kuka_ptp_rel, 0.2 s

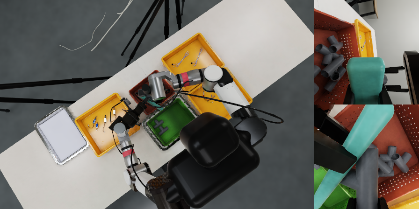R joints -93 -32 67 -78 -74 86 -83, 392 -19 178, 1 0 -100, 86 -50 1, 22. L joints -35 29 -11 -71 110 58 108, 409 54 161, 45 -87 -18, -11 -25 96, 28. Camera 244 81 1271, 9 -6 -99, -58 -81 0

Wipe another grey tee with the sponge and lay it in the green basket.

R: PTP_REL {A1 1.04, A2 -0.09, A3 0.24, A4 -3.25, A5 1.21, A6 0.11, A7 9.62}
R: GRIP(0.0)
L: PTP_REL {A1 2.21, A2 1.54, A3 1.07, A4 -2.29, A5 1.00, A6 0.62, A7 -0.57}
L: GRIP(0.0)
